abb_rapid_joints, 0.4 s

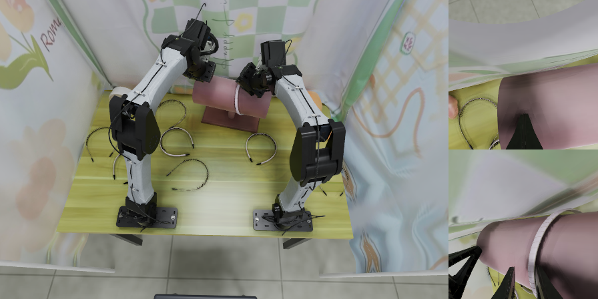R joints 12 96 82 -36 -23 46, 426 -76 218, 51 51 -69, -23 -69 -68, 22. L joints -21 113 113 -59 -1 -1, 457 51 214, 47 -17 -87, -35 -94 0, 0. Camera -185 -21 885, 46 0 -89, 2 -100 2
T_ROB_R: MoveAbsJ [11.5,95.6,82.3,-35.6,-23.2,46.3], vmax, fine, tool0;
T_ROB_R: g_MoveTo 21.7;
T_ROB_L: MoveAbsJ [-21.4,113.4,112.6,-59.4,-0.6,-0.7], vmax, fine, tool0;
T_ROB_L: g_MoveTo 0.0;

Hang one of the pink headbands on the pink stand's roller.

T_ROB_R: MoveAbsJ [12.2,97.6,89.2,-45.1,-15.6,38.2], vmax, fine, tool0;
T_ROB_R: g_MoveTo 22.5;
T_ROB_L: MoveAbsJ [-21.7,115.4,110.8,-60.6,-0.3,-0.4], vmax, fine, tool0;
